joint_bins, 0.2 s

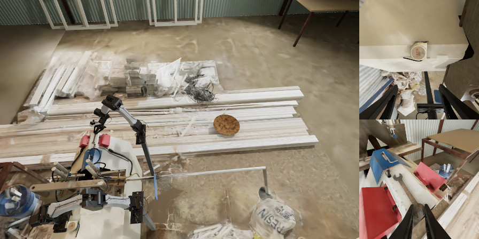R joints -27 124 64 -12 -61 -70, 416 -358 12, 53 70 -47, 80 -61 -1, 22. L joints 11 122 112 -82 -1 12, 396 391 128, -2 3 -100, -2 -100 -3, 81. Camera -273 641 1414, -5 -61 -79, -100 9 0

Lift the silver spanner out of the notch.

128 129 129 127 127 128 43 128 128 128 128 128 128 222
